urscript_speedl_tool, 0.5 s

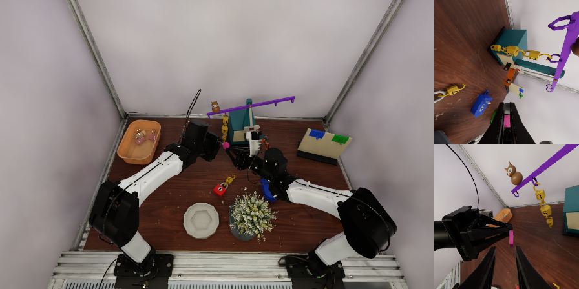R 68 672 504, -73 14 67, 62 55 56, 28. L 23 681 544, 54 56 63, 29 -83 48, 9. Camera 894, 2 79 62, 100 -2 0

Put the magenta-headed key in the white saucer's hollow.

speedl(in_tool([0.001, 0.004, 0.030, -0.01, -0.01, -0.01]), a=5) # right
rq_move(179) # right
speedl(in_tool([0.003, -0.001, 0.001, 0.00, 0.02, 0.00]), a=5) # left
rq_move(255) # left
